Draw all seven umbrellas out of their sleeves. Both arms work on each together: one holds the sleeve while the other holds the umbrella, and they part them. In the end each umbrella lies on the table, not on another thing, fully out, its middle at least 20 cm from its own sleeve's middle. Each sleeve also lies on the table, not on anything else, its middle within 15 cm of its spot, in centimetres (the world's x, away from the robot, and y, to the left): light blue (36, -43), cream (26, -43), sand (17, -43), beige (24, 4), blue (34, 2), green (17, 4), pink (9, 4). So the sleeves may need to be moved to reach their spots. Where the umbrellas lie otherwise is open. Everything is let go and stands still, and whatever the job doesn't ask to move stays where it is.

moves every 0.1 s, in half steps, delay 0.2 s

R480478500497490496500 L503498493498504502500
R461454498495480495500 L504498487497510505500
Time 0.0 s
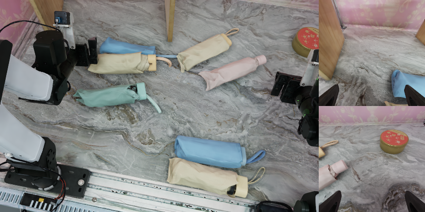C561 R593662362513547587599503484094 L440657391507533594600498493094

R445432499494474491500 L505498483495514507500
R432418505496466489500 L508496476496518509500
R425430502491462487500 L506500470494520511500
R438460494488468490500 L507504472492518512500
R437480490486466489472 L509506472492520512484
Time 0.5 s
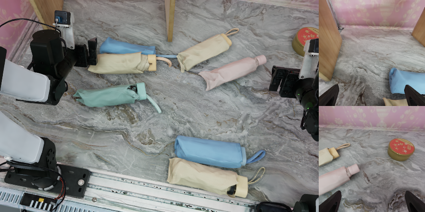C561 R586652362504547588600499496094 L441655389511534593599500488094

R433490491486464489472 L508506470490522512484
R424492495487460488485 L509508464489524514491
R420490497491458487500 L511506461489526514500
R420494497493458487500 L512510459487528515500
R420498499493458487500 L512514459487528515500
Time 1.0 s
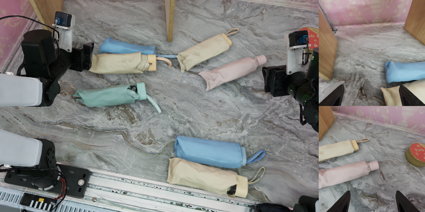C561 R574650361489555583598494517066 L442653385519537591597506477078

R420500499491458487500 L514514458487528515500
R421498501492460489500 L515510460487530515500
R420496499494460489500 L515506462489530514500
R420498497494458489500 L513500465489530514500
R422500497494458489500 L516494466491530514500
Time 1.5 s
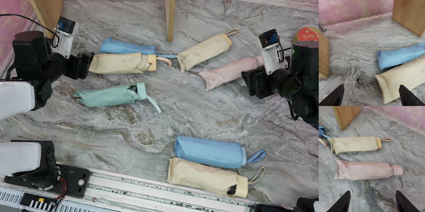C561 R559651360474562574591489541066 L443654379529545584592512462078

R422500497492458489500 L514490467492530514500
R422500497492458489500 L513492465492530512500
R420500495492458489500 L513494465490530512500
R419502493492458489500 L515494464490530512500
R421504491492456489500 L515492462492530512500
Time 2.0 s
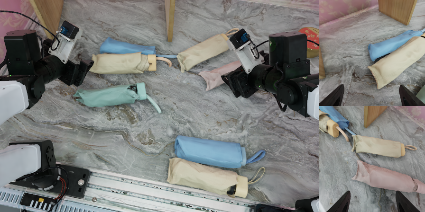C561 R545653360462568563578486562066 L445653373538552577583517448078

R420504489492456489500 L515492460492530512500
R422504489492456489500 L515492460492530512500
R422504487490458490500 L515494462492530512500
R422504487490458490500 L515496460492530512500
R424506484490458490500 L513500461492530512500
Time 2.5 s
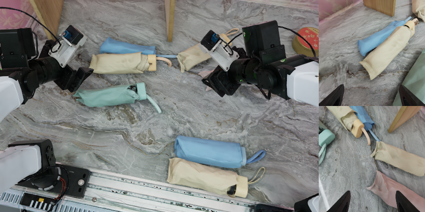C561 R531655359454574549559485579066 L447653368545559567573520434078

R423506482487456488500 L512502459492528510500
R425508482487456488500 L513502461492528510500
R425508480486456489500 L515502460492530510500
R426510478486456489500 L515502460492530510500
R428512473486456489500 L515502460492530510500
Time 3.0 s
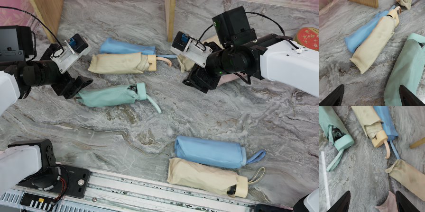C561 R517656360450580533538486592066 L449654362549566557560522423078

R428514473486456489500 L514506458491530508500
R429514471484456489500 L514508458489530508500
R431514471484456489500 L516506458489530508500
R433514468482456489500 L516504458489530508500
R438514465481458487500 L516504458491528508500
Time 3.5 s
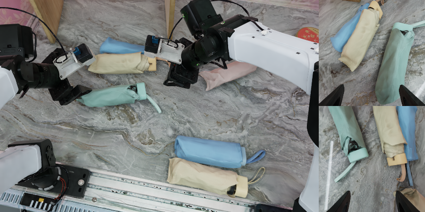C561 R502658360450585517514489598066 L450656356551572546545523414078

R446514464482462489500 L515504460491524506500
R460514461482468489500 L513504465491522506500
R478512461484476493500 L509500474493516504500
R483510465484480493500 L508498478493514504500
R482508469487482494500 L508498480493512504500
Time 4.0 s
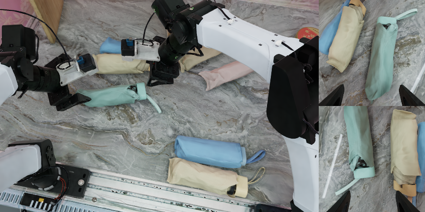C561 R491660359453588502493494600066 L451657351553576537533522408078

R475506474487482496500 L508500480493512504500
R476508470487482496500 L508500480493510504500
R478508470487482494500 L506500480494510503500
R480508469487482494500 L507498482494510503500
R480508471487484496500 L505498483494510501500
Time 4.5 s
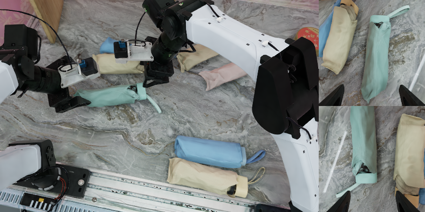C561 R487661358455589497485496599066 L452658349553578533527521406078

R488508470487488496500 L506496487494508501500
R494508471487490496500 L506496489494506501500
R497506472489492498500 L506494489496504499500
R495506474490492500500 L504494489
R495506476490494500500 L504496491
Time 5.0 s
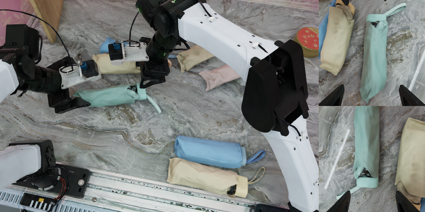C561 R485661358457590493481498598066 L452658348552579531523522405078

R495506476490494500500 L503496495
R494506481492494500500 L504498497
R495504485494496501500 L504498497
R496500493
hold
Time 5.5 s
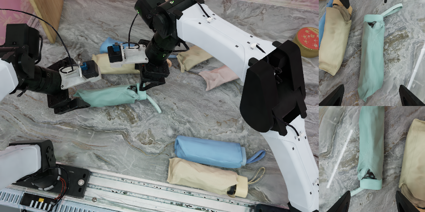C561 R485662355458590489478501598066 L453658347552580529522520405078

hold
hold
hold
hold
hold
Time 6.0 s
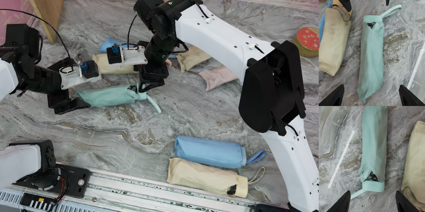C561 R484662354457590488477502597066 L453658347553580529522520404078

R500522500502504500500 L502522508500502500500
R499544496502506500500 L502544512500506502500
R499560496500506500500 L501564514498506502500
R494544503505506503500 L500568512
R486520513509506506500 L499554515
R488518511509506504500 L497542517506502501500
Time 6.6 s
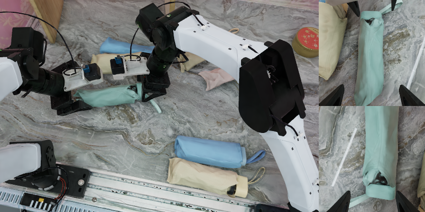C561 R486671352460590485478507597066 L453663348554580526520517404078

R491516508507504503500 L498538513
R495516505504504501500 L498536509
R495514505 L497532507
R496516503 L497528505
R498520502 L496528503
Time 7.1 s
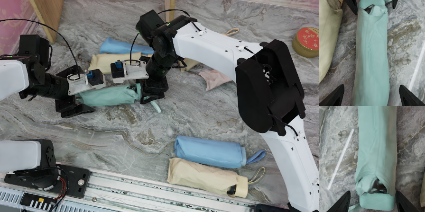C561 R485676353457590488479503598066 L453670350554580526519519404078

R500520500 L498526498
R500518500 L497522496
R500516500 L497516496
R500512500 L497514494
R500512500 L498514492
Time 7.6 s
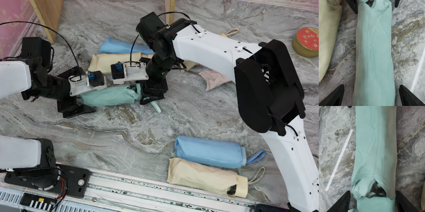C561 R484677354457589489479502598066 L453673351554580527519520404078

R500512498 L498514492
R500512498 L498512492
R502512498 L499508494
R502510500
R503506504502502498460 L500500498500500500460
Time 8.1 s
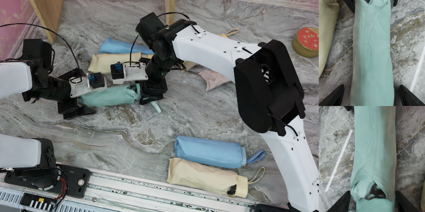C561 R484678354456589489480502598066 L453674351554580526519519404078

R502502508502500500460 L500498500500500500460
R503500506500500500460 L500498500500500500460
R503500504500500498460 L500498500500500500460
R503500504500500498460 L498496502500500500460
R503500504 L498496502500500500460
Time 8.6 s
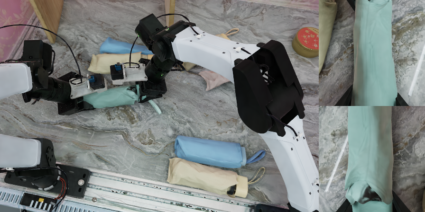C561 R484678354457590490481502598049 L453675350554580526518519404047

R503500504 L498496502500500500460
R503500504 L499496504
R503500504 L499496504
R503500504 L499496504
R503500504 L499496504
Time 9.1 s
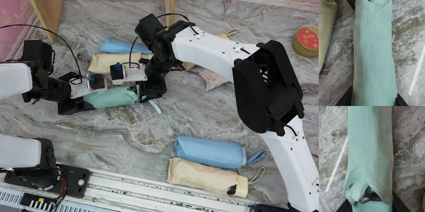C561 R484678354457590489481502598049 L453675350554580526518519404046

R503500504 L499496504
R503500504 L501496504
R503500504 L501496504
R503500504 L501496504
L501498504
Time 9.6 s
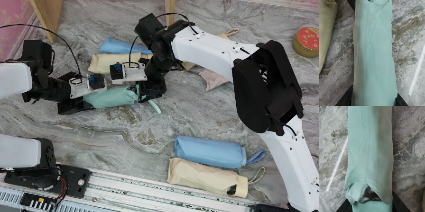C561 R483678354457590489481502598049 L453674350554580526518519404046

R503500504 L501498504
hold
R509470502 L494468499
R515438505500498500490 L487436496500496500490
R541428512500494500490 L463428487502494500490
R570432515500490498490 L444434474502492498490
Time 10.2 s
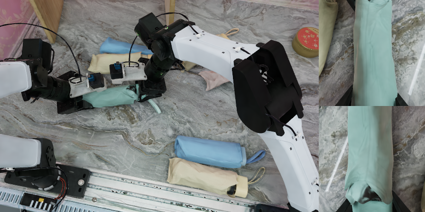C561 R483677354456589489480502598049 L453673350553581526518519403046

R601446515497490494490 L431450462497492496490
R586460503495492493490 L461468467497498494490
R585450506496492493490 L463466468499498494490
R581440509499488494490 L459462465501498494490
R578430513502486498490 L452456461501496494490
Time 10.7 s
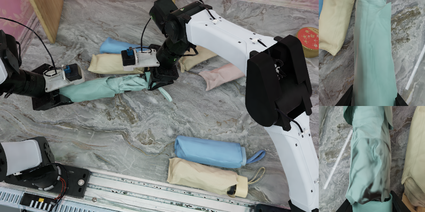C561 R492670359455588487476502597049 L440663348549581530525520405046

R555438501502488500490 L465468466501494494490
R523452483501488506490 L482490461496494493490
R488466458500490508490 L486510462493482493490
R461470438500490512490 L479518467493470493490
R448464431503492514490 L476526470493460493490
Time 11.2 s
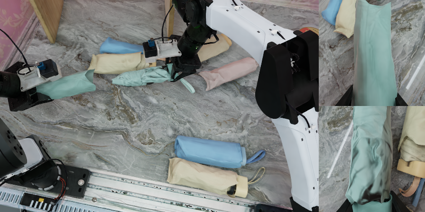C561 R506667363462592486474505597049 L428656346547580538534524409046

R437450437509496517490 L472532473492454491490
R434444446512500520490 L467534478492450491490
R437446449512502520490 L462534481495448493490
R439454451510504520490 L460534483495448493490
R439458451510504518490 L460534483495446493490
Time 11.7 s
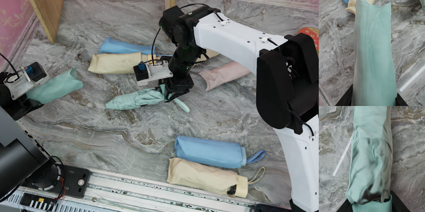C561 R501673349466592480469509595049 L420658343536579549557523421046

R439460449510504518490 L458534486495446495490
R437458449510504520490 L456534484495446495490
R437456449508504521490 L456536484495446495490
R437456451508504521490 L454540483493444495490
R435466448508504521490 L462558485493452495490
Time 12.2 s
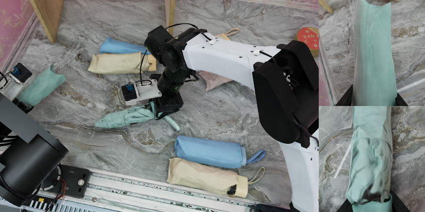C561 R494676337467593481470508595048 L410661341519578559580523444046

R434476444508504521490 L467572486493460497490
R443484458506502521490 L479568488493474497490
R453498470504502520490 L484550491494482501490
R466500482501500516490 L486530492494488503490
R470504483499500515490 L492522491494492503490
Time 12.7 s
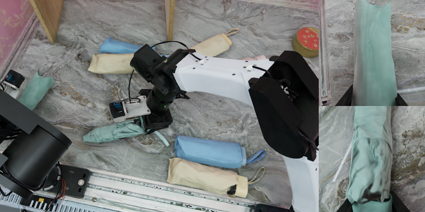C561 R488678329465593485471504596048 L405670339508578561591519463046

R470504483499498515490 L500522490494494499490
R470504483499496515490 L504522487493494497490
R470502483499496515490 L509502484493494495524
R470500483499496515490 L515482483491494496524
R470478483499496515523 L521440482493494497522
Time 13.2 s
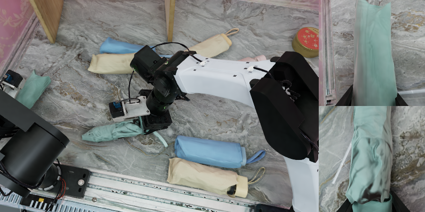C561 R487678329464592486473504596048 L403670340505578563591522465047

R472454483499496515523 L523404483493496497500
R472412483499496515521 L535390489493498495500
R478372484498496513500 L551396490489500488500
R482342489499498515500 L581416498486504482500
R491330485499498515500 L597426505484504481500
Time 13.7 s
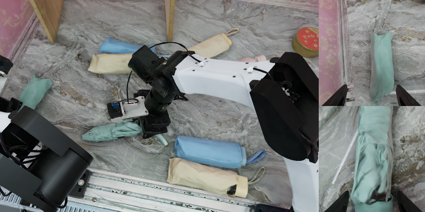C561 R486676328464592486472504596070 L403652340500576565590528467069

R511354484498500513500 L598446509484504483508
R526384485496502511500 L582460510485496485508
R529420484494502509500 L549480503486488489505
R536424495494504511500 L545500510488488492500
R540414506499504515500 L551510519491490496500
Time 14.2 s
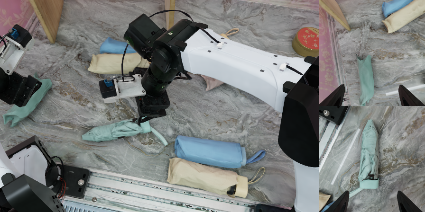C561 R485655330461591489473500596071 L422636345514577562586521454077

R545398514502504520500 L563512530495494497500
R530404506504502522500 L536510528498490500500
R529402504504500522500 L529516533500486500500
R531406504502500520500 L536520538500486500500
R540402508502500522500 L559524543500496500500
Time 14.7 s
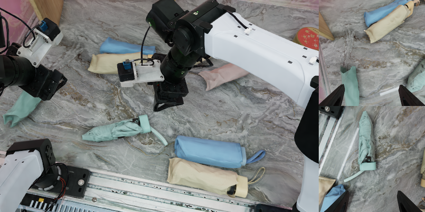C561 R495648335460591490479501598071 L436636347520580557585515449077

R531414502502500520500 L538518537502492500500
R531418500504500520500 L535516542504490499500
R528420499504498520500 L542514547506492499500
R521428494504498520500 L545512540506496501500
R524436497504498520500 L551512543506498499500
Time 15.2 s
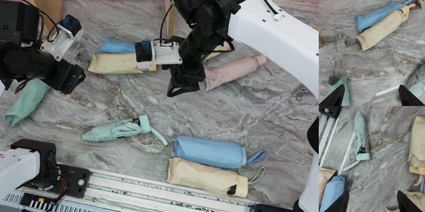C561 R503640340456590493483500599071 L446640353523582553583511446077

R526446499506500519500 L556510546508496498500
R529452500506500519500 L569510552508500498500
R519458492504498520500 L549502543510498498500
R519464492503498518500 L550494549513498495500
R519466494504498520500 L559488554515498495500
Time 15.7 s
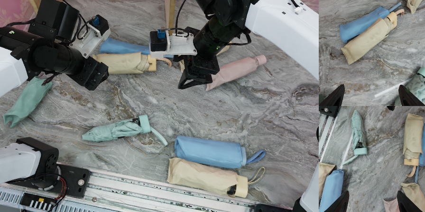C561 R510636343454589495487499599071 L460646357527584547580508440077

R524466499504500520500 L579492558513502495500
R516464499506498519500 L558492548511500496500
R514462499508498519500 L557490550513500495500
R514464499508498519500 L563490551513500493500
R521464502508500519500 L582496555511504494500
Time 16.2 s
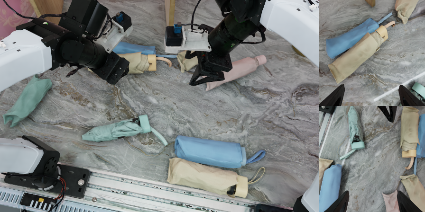C561 R516637346452588496490499600071 L471648363530583546578507437077

R514462499508498519500 L560494545511502496500
R516464501508498519500 L559494543511502494500
R516464499508498521500 L566492546511504494500
R521466502508500521500 L583498551509506494500
R514464497508498519500 L565498540509504494500
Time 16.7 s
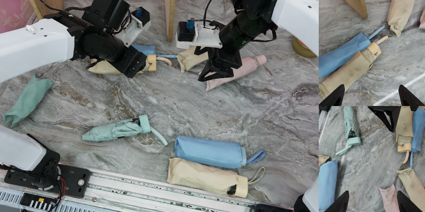C561 R522637349450586498493498600071 L483650370534582545575505434077

R512462500510498518500 L565498538509504494500
R512462500510498518500 L569498539509504494500
R519464502508500519500 L589500548509508492500
R514464499508500519500 L568500536507506493500
R515466501508500519500 L566502534507506493500
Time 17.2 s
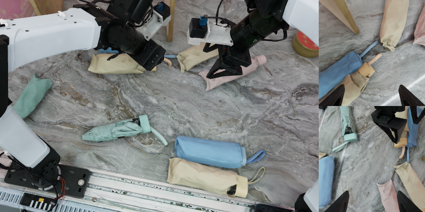C561 R527638352447585500495497600071 L496652377538582544571505430077

R514468499508498519500 L572502537507506493500
R519466502510498518500 L590504543507508493500
R512468500507498517500 L571504531505506495500
R512470500507498517500 L567506530505506495500
R512472500507498517500 L572506533505508495500
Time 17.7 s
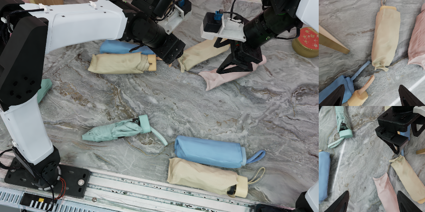C561 R534638356445583503499496600071 L509655383543580542567503426077

R517472503507500517500 L583508537505508493500
R512474500505500517500 L566512526503508495500
R508476498505498515500 L554512518502506498500
R501478496505498515500 L549508519504506497500
R501478496505498515500 L549506519504506497500
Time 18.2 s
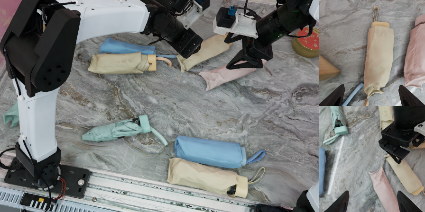C561 R539637358443582506502494600071 L521656389547579539563500423077

R502480498503498516500 L543512512502506500500
R499480496503498516500 L536514507
R495482495503496514500 L529514504
R493482495503496514500 L525514503502504502500
R493482495503496514500 L525514503
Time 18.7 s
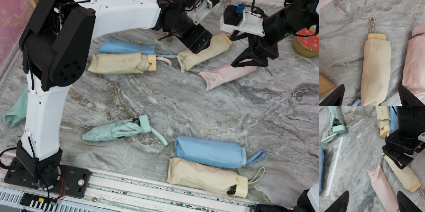C561 R542636360442581508504493600071 L529657393550577538561499421077

R493484497503498514500 L525514505
R494484499503498514500 L527514505502504502500
R491484496503498514500 L521512502
R489484494503496514500 L514512499
R487484494502496512500 L510512498
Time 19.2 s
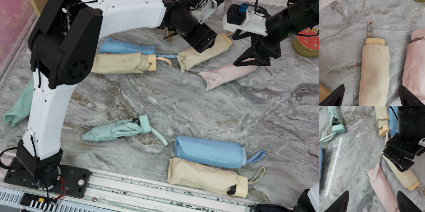C561 R544636360441580509504492600071 L532657394551577538560499420077

R486484492500496512500 L510512498
R486484492500496512500 L510510498
R489486494502498512500 L508510498
R493488495502498508500 L504506501
R495492497 L501500504
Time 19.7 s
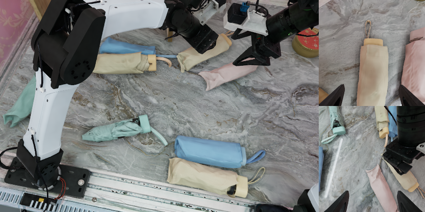C561 R543636360439579508503492600071 L533658394552577537560498420077

R498492498 L499498506
R500494498 L501496506
R502494500 L501496504
R502494500 L501496504
R502494500
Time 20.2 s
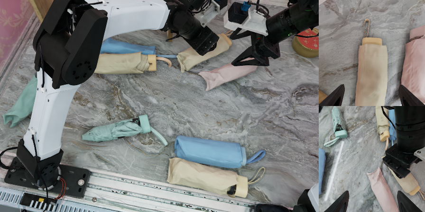C561 R542635360436577508503493600071 L533659393551578537559499419077

R502494500
R502494500
R500494500
R500496500
R500496500
hold
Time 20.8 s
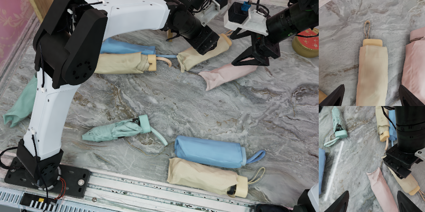C561 R542635360436577508503492600071 L534659394551577537559500419077

hold
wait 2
L502522500
L506544501498502500500
L506566501
L501588496
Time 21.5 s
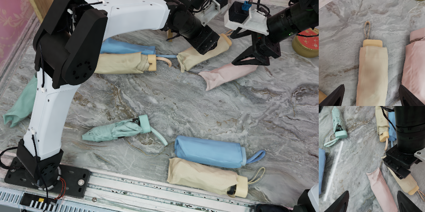C561 R542634360436577508503492600071 L534659394552577538559500419077

L496592493
L497586494
L499554496
L500528498
L500510498
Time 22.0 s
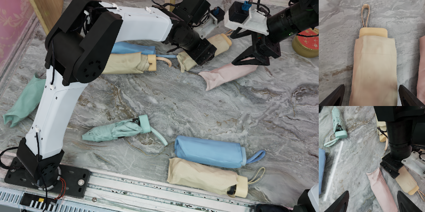C561 R542634360436577508503492600071 L534673394551578537559500419077

L500506498
L497510494
L496512493
L495512493
L497510494
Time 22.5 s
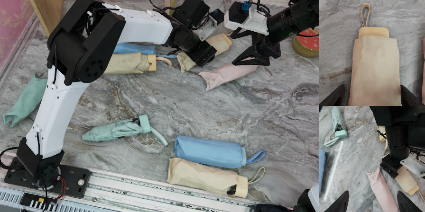C561 R542634360437577508503492600071 L535674395552577538559500419077

L497506496500502502460
L500504498500502500460
L500502498500502500460
L500502498498500500460
L500502498498500500460
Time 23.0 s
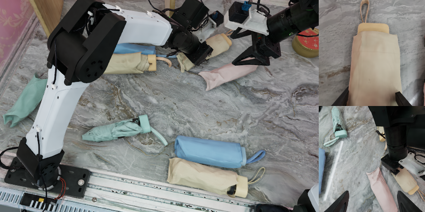C561 R542634360437577508503492600071 L534675394551577537559500419052

L500502498498500500460
R509502504 L499472496
R516504507500502502500 L500442498
R521504512500504502500 L499414496
R523506514501504504500 L499388496500502500490
R521506514 L502362498
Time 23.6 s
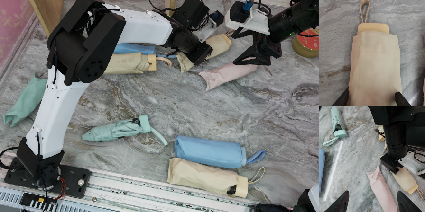C561 R543634360437577509504491600071 L534675394551578536559500419051

R517508513501500506500 L506350501507504493490
R519508515499500506500 L512350498510514490490
R522510518500502508500 L517356493512524487490
R525512522498502509500 L519376484509536486490
R525514524498502511500 L518394476509544486490
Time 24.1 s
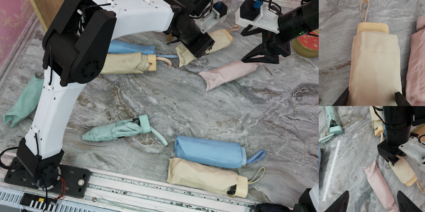C561 R549634362437577513508490599071 L533665392548582531556499417051

R523514524498500511500 L521406471509550486490
R522514520498500511500 L521410469509554484490
R522512520498500511500 L522406475511556482490
R522512518496500511500 L522412475511556482490
R513512514496498511500 L515428485509542484490
